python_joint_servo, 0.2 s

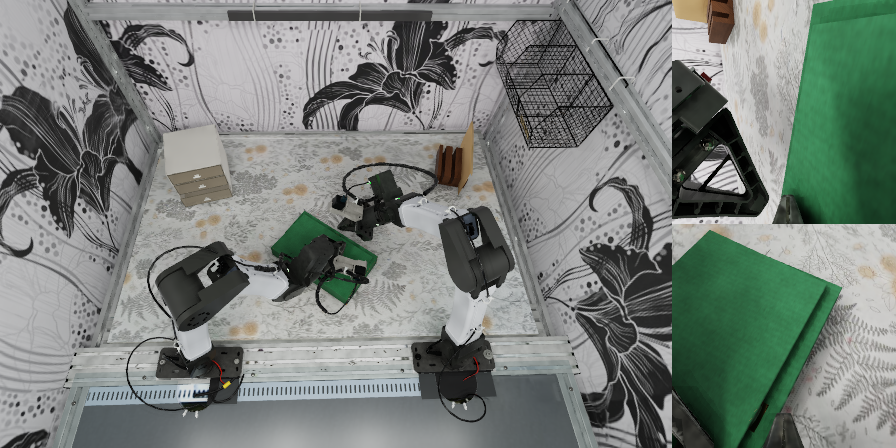R joints 23 108 64 -16 -39 -47, 344 -44 62, 11 73 -67, 99 -15 0, 0. L joints -55 104 41 34 -13 71, 292 -42 59, 68 -55 -48, -47 18 -87, 0. Camera -151 1 936, 50 -3 -87, -3 -100 2
right.servo_j([0.404, 1.886, 1.115, -0.277, -0.684, -0.818])
right.gripper.move(0.000)
left.servo_j([-0.960, 1.818, 0.711, 0.600, -0.235, 1.247])
left.gripper.move(0.000)

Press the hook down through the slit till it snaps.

right.servo_j([0.447, 1.888, 1.158, -0.289, -0.662, -0.771])
left.servo_j([-0.960, 1.819, 0.711, 0.582, -0.239, 1.246])
